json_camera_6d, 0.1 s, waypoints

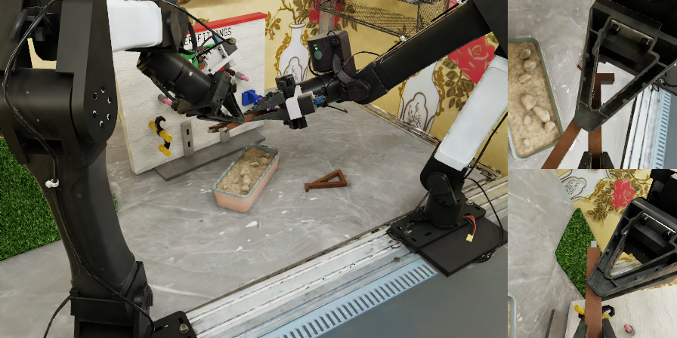R -4 -99 751, -92 35 -17, -31 -92 -26, 10. L -32 -92 724, 67 44 60, 67 -1 -74, 9. Camera 545, 0 -83 -56
{"right": {"position": [-0.004, -0.099, 0.751], "rotation": [0.247, 0.186, -0.951, -0.305, -0.916, -0.259], "gripper": 0.010}, "left": {"position": [-0.032, -0.092, 0.724], "rotation": [0.319, -0.900, 0.297, 0.670, -0.007, -0.742], "gripper": 0.009}}

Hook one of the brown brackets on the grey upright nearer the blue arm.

{"right": {"position": [-0.004, -0.100, 0.751], "rotation": [0.242, 0.183, -0.953, -0.313, -0.915, -0.255], "gripper": 0.000}, "left": {"position": [-0.032, -0.092, 0.724], "rotation": [0.322, -0.899, 0.297, 0.669, -0.005, -0.743], "gripper": 0.000}}
